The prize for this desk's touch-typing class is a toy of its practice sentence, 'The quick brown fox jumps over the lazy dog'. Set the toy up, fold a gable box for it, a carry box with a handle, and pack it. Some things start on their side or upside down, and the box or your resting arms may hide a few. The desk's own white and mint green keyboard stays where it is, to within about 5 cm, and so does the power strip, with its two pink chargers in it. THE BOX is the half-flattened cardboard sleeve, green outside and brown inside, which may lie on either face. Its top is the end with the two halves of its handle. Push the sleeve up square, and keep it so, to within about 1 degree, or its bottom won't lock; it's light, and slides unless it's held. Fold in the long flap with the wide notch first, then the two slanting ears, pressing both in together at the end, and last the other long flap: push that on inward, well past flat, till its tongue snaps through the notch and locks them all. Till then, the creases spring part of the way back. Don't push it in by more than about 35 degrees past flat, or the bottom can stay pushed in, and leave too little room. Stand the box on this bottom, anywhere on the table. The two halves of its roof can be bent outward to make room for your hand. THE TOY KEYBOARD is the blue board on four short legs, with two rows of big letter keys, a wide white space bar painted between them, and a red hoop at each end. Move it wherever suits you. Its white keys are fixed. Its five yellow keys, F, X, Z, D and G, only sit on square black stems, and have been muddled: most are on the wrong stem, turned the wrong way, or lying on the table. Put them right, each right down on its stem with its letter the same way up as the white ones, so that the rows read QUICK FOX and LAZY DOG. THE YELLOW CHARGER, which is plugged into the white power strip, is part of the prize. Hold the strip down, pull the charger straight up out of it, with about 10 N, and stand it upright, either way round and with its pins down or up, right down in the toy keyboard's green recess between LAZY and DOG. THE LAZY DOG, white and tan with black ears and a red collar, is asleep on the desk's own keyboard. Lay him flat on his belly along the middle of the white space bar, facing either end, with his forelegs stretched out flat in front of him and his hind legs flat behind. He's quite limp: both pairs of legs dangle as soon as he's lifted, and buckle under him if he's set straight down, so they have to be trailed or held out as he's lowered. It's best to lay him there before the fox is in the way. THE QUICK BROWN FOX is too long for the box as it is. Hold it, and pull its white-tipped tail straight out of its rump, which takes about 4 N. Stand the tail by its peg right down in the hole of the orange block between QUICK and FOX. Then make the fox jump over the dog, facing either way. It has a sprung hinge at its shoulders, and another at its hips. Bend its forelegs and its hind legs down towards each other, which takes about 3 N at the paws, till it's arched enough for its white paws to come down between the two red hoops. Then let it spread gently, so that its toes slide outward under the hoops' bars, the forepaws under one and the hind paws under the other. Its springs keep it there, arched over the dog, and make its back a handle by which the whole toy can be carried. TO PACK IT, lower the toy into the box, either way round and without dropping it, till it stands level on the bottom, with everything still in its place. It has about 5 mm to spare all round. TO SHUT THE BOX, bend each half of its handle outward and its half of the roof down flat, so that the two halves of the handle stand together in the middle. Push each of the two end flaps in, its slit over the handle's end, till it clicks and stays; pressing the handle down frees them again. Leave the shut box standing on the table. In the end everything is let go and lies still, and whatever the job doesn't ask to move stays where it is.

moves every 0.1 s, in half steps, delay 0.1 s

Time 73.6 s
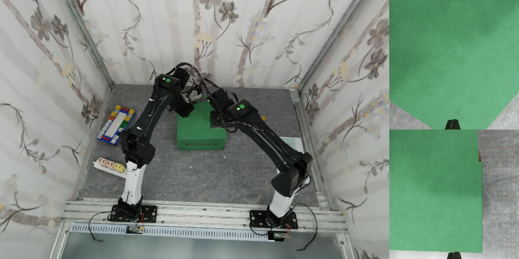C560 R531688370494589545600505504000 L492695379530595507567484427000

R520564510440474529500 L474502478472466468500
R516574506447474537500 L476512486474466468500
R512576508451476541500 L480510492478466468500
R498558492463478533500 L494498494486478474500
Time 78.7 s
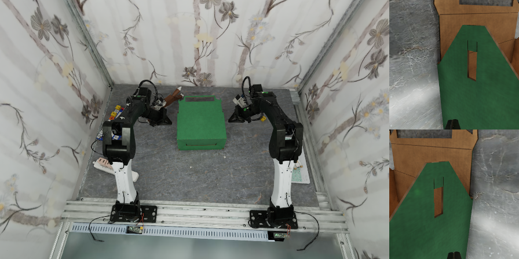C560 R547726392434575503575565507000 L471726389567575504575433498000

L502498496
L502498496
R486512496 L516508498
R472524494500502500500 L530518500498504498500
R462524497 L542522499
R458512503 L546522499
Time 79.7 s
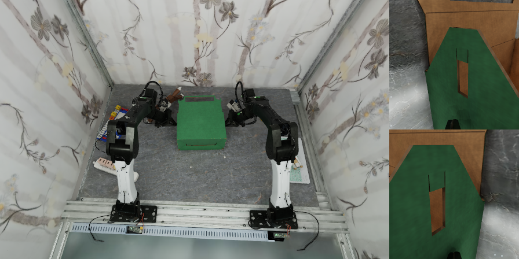C560 R540732389434575500575566506000 L477729389567574502574433498000

R484478508506500506500 L522496498502504494500
R480478506506500506500 L524494496502506494500
R476476506506498508500 L526492496502506494500
R472474504506498510500 L532490494502508492500
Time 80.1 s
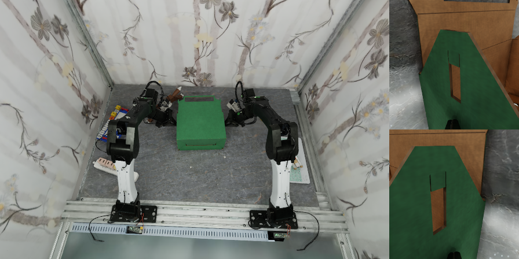C560 R540732389433574500574567505000 L478728389568573502573432498000

R468472504508496510500 L534488493504508490500
R468472504508496510500 L534488493504508490500
R470472504508496510500 L534488493504508490500
R470472504508496510500 L534488493504508490500
R470474504508496510500 L534488493504508490500
R470474504508496510500 L534488493504510490500
R470472504508496510500 L532488494504510490500
R470472504508496510500 L532488494504510490500
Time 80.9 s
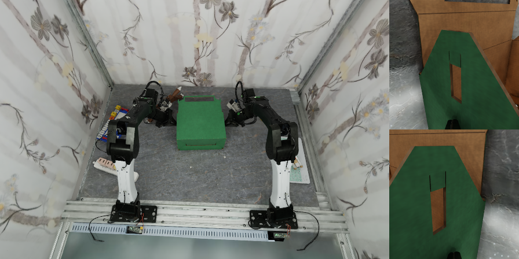C560 R540732389433574500574567505000 L478729389568573502573432498000

R470474504508496510500 L532488494504508490500
R470472504508496510500 L532488494504508490500
R464462503508494514500 L538478491504510488500
R458452501508494516500 L544466491504512486500
R458446501510494516500 L542460491506512486500
R458440501510494516500 L542454491506512486500
R458434501512494516500 L542448491508512486500
R458426501514494516500 L542440491510512486500
R458420501518494516500 L542434491514512486500
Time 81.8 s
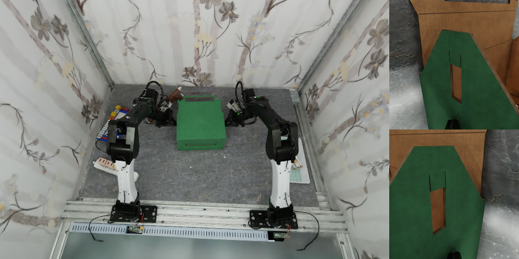C560 R540732389433574500574567505000 L478729389568573502573432498000

R458414501520494516500 L542428491518512486500
R458406501524492516500 L542420491522512486500
R458404503528492516500 L542416491524512486500
R460404503532492516500 L542418493528512488500
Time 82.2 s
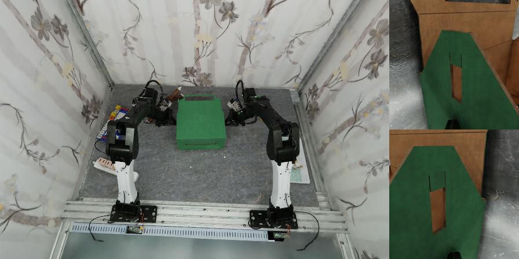C560 R540729389433574502574567506000 L478726389568573504573432496000

R460408503534492515500 L544422493530512488500
R460408507538492515500 L544426493532512490500
R460406511542492515500 L544426495536512489500
R460404513548492515500 L544424499542512489500
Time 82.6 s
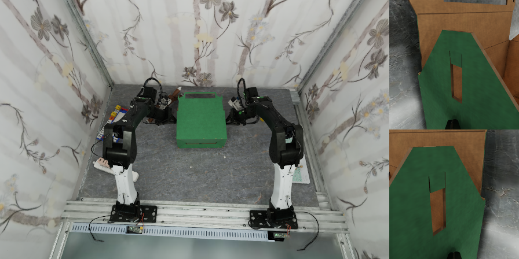C560 R541725388433574507574566511000 L479721388569571510572431490000

R460400515552490515500 L544424501544512491500
R460398517558490515500 L544424505550512491500
R460396521562490517500 L544424509554512493500
R462398521568488517500 L546424511560514493500
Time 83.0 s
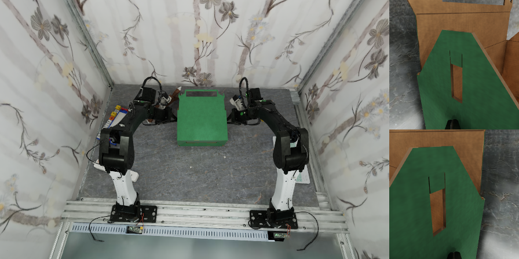C560 R541721388433572517574564519000 L480717388570569519572433480000

R462396525572488515500 L546422515564514493500
R462394527578488515500 L548422517570514493500
R464390531580488515500 L550420519574514493500
R464390531584486515500 L550418523578514493500
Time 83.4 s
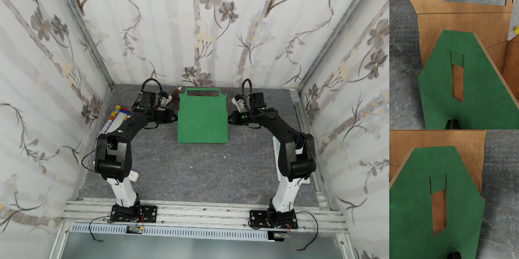C560 R542719389433567532574559532000 L481714388569565532572439467000

R465388535588486515500 L552414527582514491500
R467388533590486515500 L554412527584516491500
R469388532592486515500 L556410525586516491500
R468390530592486513500 L558408525588518493500
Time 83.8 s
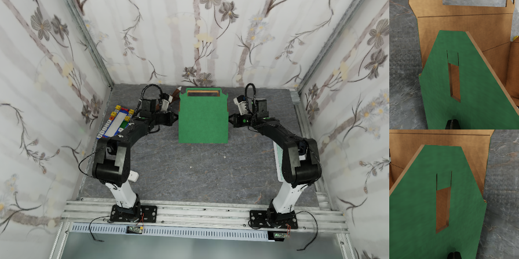C560 R544717391433557548574549546000 L482714391569555546572449453000

R468390530592484513500 L558408523588516493500
R468390526590484511500 L558410521588518493500
R468392524590484511500 L558416519584518493500
R466402521584484509500 L558430517578518493500
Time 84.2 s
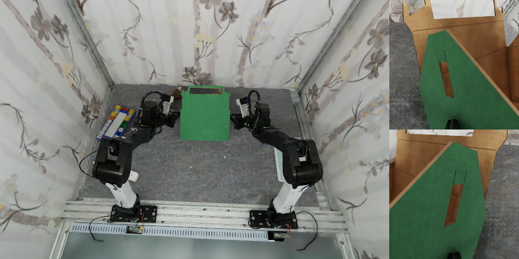C560 R546715395433540562574534558000 L484711395570539559571465439000

R466416515576484509500 L556442513570516495500
R464424511568484507500 L556448505564516495500
R466424507564484507500 L558446501560516495500
R464424503560482507500 L558446497554516495500
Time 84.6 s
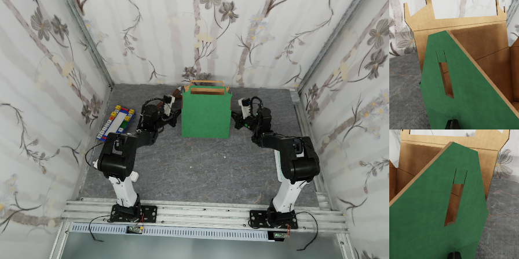C560 R547713399433524570574519564000 L485710399571524567571480432000

R464428499554482505500 L556450495550518497500
R462436495548482505500 L556456491542518497500
R460442491542482505500 L554464489536516497500
R460452489536482505500 L554468487530516498500
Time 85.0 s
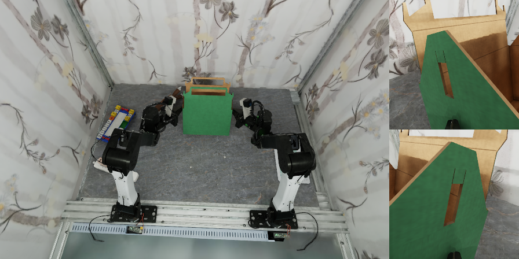C560 R549711402434513574575509565000 L487709402571514569570490429000

R460458487530480504500 L554472487528516498500
R458462485526480504500 L554476487524516498500
R458464483524480504500 L552480487520516498500
R456470481522480504500 L552486487518516500500
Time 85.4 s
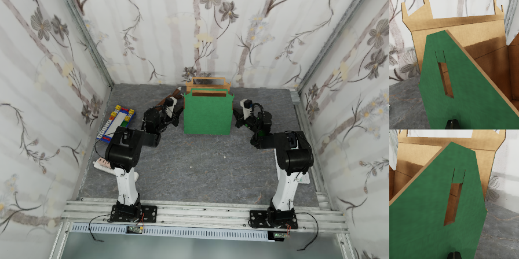C560 R550712403434509575575506565000 L488710403572509569570494428000

R456476481520480504500 L552492487514516500500
R456482481516480502500 L552496485512516502500
R456486479514480502500 L550500483510516502500
R456490479512480502500 L550504481508516502500
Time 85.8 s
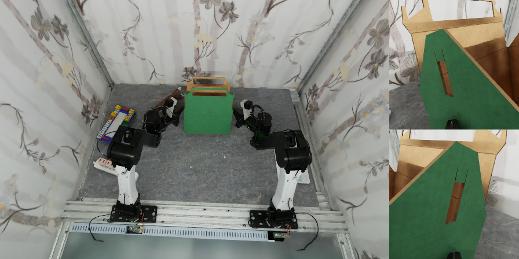C560 R550712404434505575576503565000 L488710403572506569570496428000

R456492479510480502500 L550508481508516502500
R456498479508480502500 L550514481504516502500
R456504477504480502500 L550518479502516504500
R456504477502480502500 L550516479500516504500
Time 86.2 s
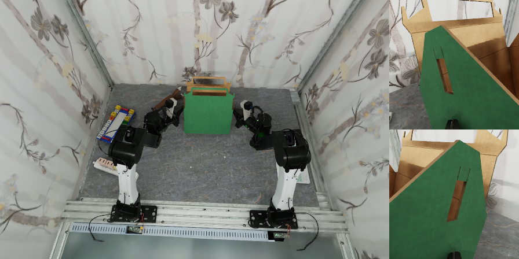C560 R550713404434503575575501566000 L488711404572504570570497428000

R456504477502480502500 L550514479500516504500
R456504477502480502500 L550514479500518504500
R456504477500480502500 L550514479500518504500
R458506479500482500500 L548518479500516504500
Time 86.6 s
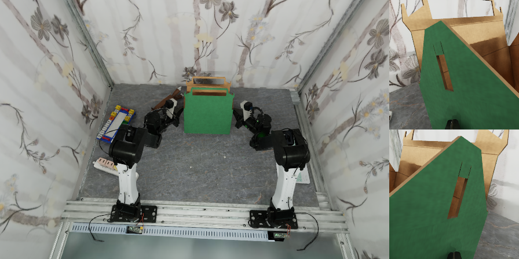C560 R550713404434502575575501566000 L488712404572504570570498428000

R462510481500484500500 L544520481500514504500
R466514481500486500500 L540524481500512504500
R470516480500488502500 L536526481498510504500
R474514480500490502500 L532522482500508504500
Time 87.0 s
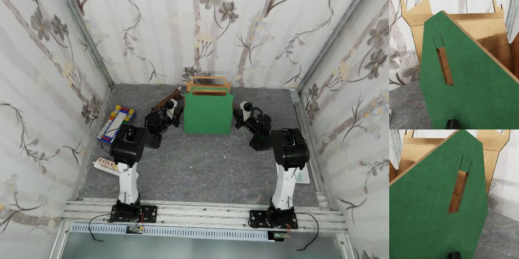C560 R550714404434503575575501566000 L488714404571504570570498429000

R480508482500492502500 L526518482500506502500
R486500488502496502500 L518514486500504502500
R492494492502500502500 L512512492500500502500
R504490496 L500506496
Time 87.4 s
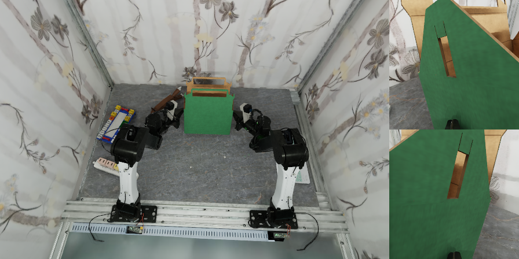C560 R550717403434504575575502566000 L488715403571505570570497429000

R514486500504502502500 L490502498502498502500
R520482502506502502500 L484500500
R518482502506502502500 L484498502
R520480504506504502500 L480494506504496502500
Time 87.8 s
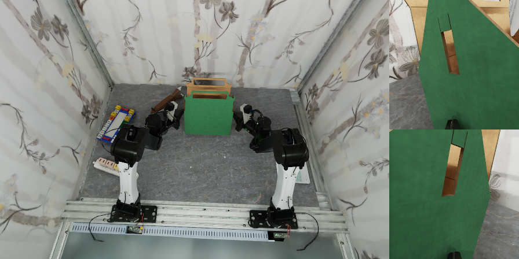C560 R550718402433505574574502567000 L488716402572506569569496428000

R524478506506506502500 L474492508504492502500
R528476508506506502500 L468492512504490502500
R530476508506508502500 L462490515504488502500
R532474510508508502500 L462486517506488502500
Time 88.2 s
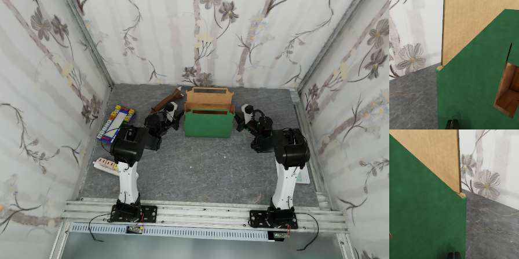C560 R552718402433505574574503567000 L488717402573507568568496427000

R526472508508508502500 L466484515506490502500
R520470508508508502500 L474484512506490502500
R516470506508506502500 L478482510506492502500
R514470506508506502500 L480482510508492502500
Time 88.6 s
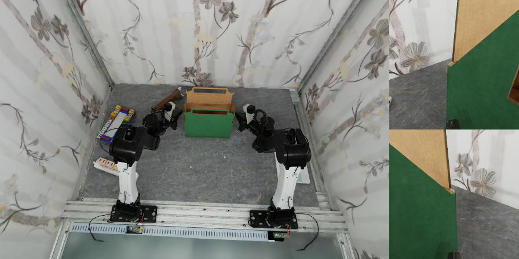C560 R554719402433506574575503567000 L485717402572507569569495428000

R514470508508506502500 L480480510508490502500
R516470508508506502500 L480480512508490502500
R516468508510508502500 L480480512508490502500
R516468508510508502500 L480478512508490502500
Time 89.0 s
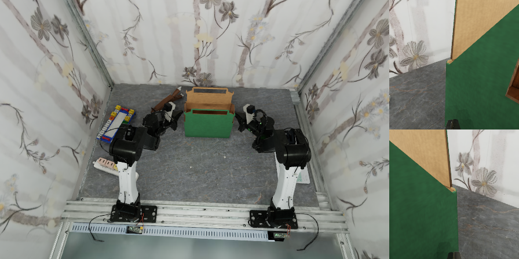C560 R554719402433506574574504567000 L486718402573508568569495427000

R516468508510508502500 L480478512508490502500
R516468508510508502500 L480478512508490502500
R516468508510508502500 L480478512508490502500
R514468508510508502500 L480478512510490502500
R514468508510506502500 L480478512508490502500
R510468506510506502500 L482478512508490500500
R508468506510504502500 L482478512508490500500
R508468506510504502500 L482478512508490500500
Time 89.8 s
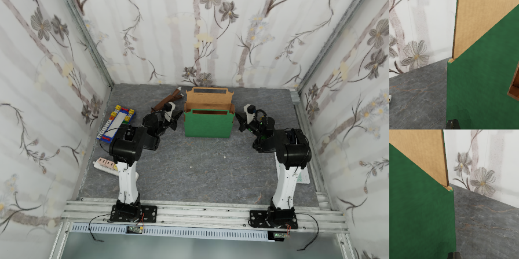C560 R555719402433506574575504566000 L485718402573508568569496428000

R508470506510504502500 L484478512508492500500
R508470506510504502500 L482478512508492500500
R508470506508504502500 L482478512508492500500
R506472506508504502500 L484478512508490500500
R506472506508504502500 L486478510508492500500
R506472506508504502500 L486478510508492500500
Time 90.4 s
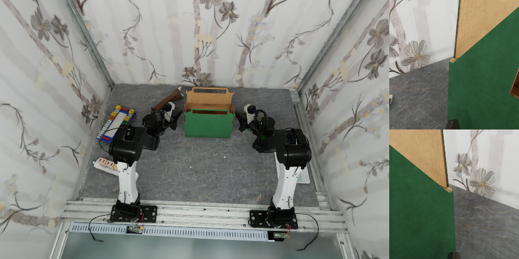C560 R555719402434505575575503566000 L485718402572508569569496428000

R506472506508504502500 L486478510508492500500
R506470506508504502500 L486478510508492500500
R506472506508504502500 L486478510508492500500
R506474504508504502500 L486478510508492500500
R504476504506502502500 L488478508508494500500
R504478504506502502500 L492480506508496500500
